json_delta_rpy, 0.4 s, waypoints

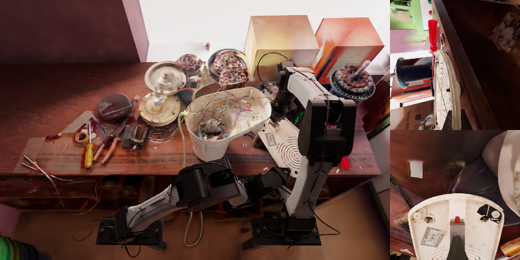R 394 -266 79, 2 -2 -100, 54 -84 3, 0. L 207 -299 17, 52 -79 -33, -19 27 -94, 10. Camera -93 20 858, 50 2 -87, 0 -100 -2

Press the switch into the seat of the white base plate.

{"right": {"position": {"x": -19.9, "y": -0.6, "z": -33.2}, "rotation": {"roll": 0.6, "pitch": 5.5, "yaw": 0.0}}, "left": {"position": {"x": -0.7, "y": -0.9, "z": 1.5}, "rotation": {"roll": -0.1, "pitch": -0.1, "yaw": 0.1}, "grip": 0.00}}
